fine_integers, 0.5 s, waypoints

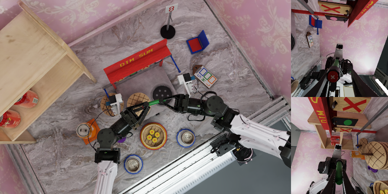R 281 -92 242, 65 76 -3, 4 -7 -100, 14. L 294 -25 252, 17 -98 0, 11 2 99, 46. Camera 186 39 1144, 15 -9 -98, -51 -86 0
28138,-9167,24248,-15523,5070,-5996,1422,29368,-2511,25197,15581,2252,481,4600

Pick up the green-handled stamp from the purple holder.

27806,-14883,24831,-17348,4648,-6287,24,27852,4090,25052,16638,1779,1392,4676
